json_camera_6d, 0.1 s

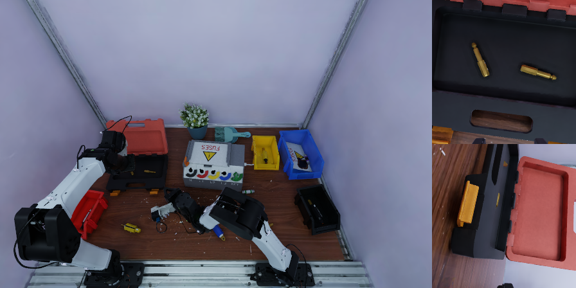R -217 200 893, -69 -38 61, -16 -75 -65, 0. L -369 93 867, -7 21 98, 99 -13 10, 34. Camera 877, -1 -64 -77
{"right": {"position": [-0.217, 0.200, 0.893], "rotation": [-0.704, 0.548, -0.453, -0.165, -0.746, -0.646], "gripper": 0.000}, "left": {"position": [-0.369, 0.093, 0.867], "rotation": [-0.151, -0.969, 0.198, 0.986, -0.134, 0.096], "gripper": 0.034}}

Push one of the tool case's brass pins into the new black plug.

{"right": {"position": [-0.205, 0.192, 0.879], "rotation": [-0.715, 0.512, -0.475, -0.145, -0.774, -0.616], "gripper": 0.013}, "left": {"position": [-0.369, 0.093, 0.867], "rotation": [-0.151, -0.969, 0.198, 0.986, -0.134, 0.096], "gripper": 0.034}}
